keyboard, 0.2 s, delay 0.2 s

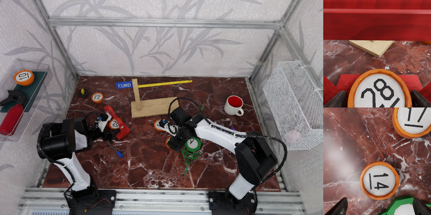R 73 869 403, -26 95 16, 53 0 85, 87. L -244 900 508, 69 34 63, 67 0 -74, 83. Camera 945, 1 82 57, 100 -1 0

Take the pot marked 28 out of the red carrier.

L> x25
